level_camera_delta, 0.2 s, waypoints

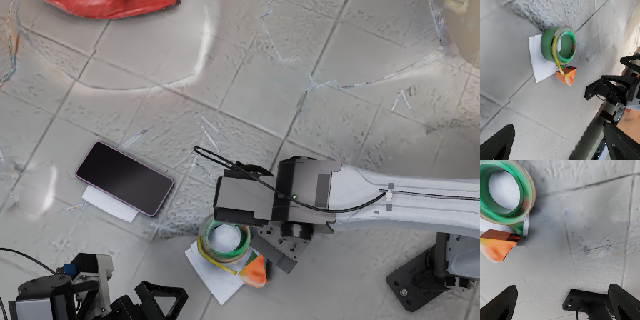R 85 815 131, 9 99 6, 60 -10 80, 92. L -108 781 3, 58 73 36, 60 -68 42, 92. Camera 950, 0 96 27, 100 0 0

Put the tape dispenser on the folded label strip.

R506493498501499502501 L499501501499500500501
